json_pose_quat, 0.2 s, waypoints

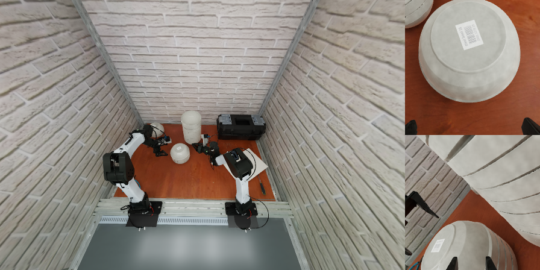R 410 14 131, 49 87 -8, 61 -41 -67, 23. L 359 222 136, 13 -57 -81, -97 -24 2, 93. Camera -112 -50 877, 64 0 -77, 1 -100 1
{"right": {"position": [0.410, 0.014, 0.131], "rotation": [0.531, -0.726, -0.113, -0.422], "gripper": 0.023}, "left": {"position": [0.359, 0.222, 0.136], "rotation": [0.196, 0.750, -0.585, 0.236], "gripper": 0.093}}

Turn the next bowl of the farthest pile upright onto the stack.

{"right": {"position": [0.403, 0.011, 0.110], "rotation": [0.529, -0.727, -0.112, -0.422], "gripper": 0.024}, "left": {"position": [0.373, 0.218, 0.109], "rotation": [0.194, 0.750, -0.586, 0.237]}}
